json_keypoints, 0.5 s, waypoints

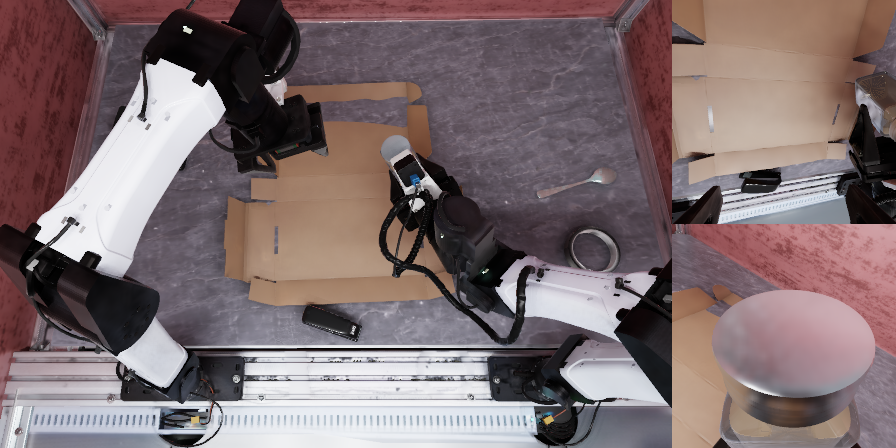R 330 -69 130, 90 35 -28, 43 -84 34, 47. L 307 104 221, 1 -31 -95, 16 -94 31, 80. Camera 19 38 786, 31 1 -95, 0 -100 -2
{"right": {"points": [222.3, -110.9, 163.8, 315.4, -41.3, 119.2, 344.2, -97.5, 141.6]}, "left": {"points": [306.2, 140.9, 335.1, 314.8, 56.9, 236.2, 299.1, 151.0, 205.7]}}

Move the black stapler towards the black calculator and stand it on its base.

{"right": {"points": [228.8, -254.0, 161.8, 331.6, -205.1, 122.2, 340.3, -224.7, 126.8]}, "left": {"points": [246.0, 149.1, 345.0, 257.9, 83.9, 233.1, 285.0, 180.0, 224.8]}}
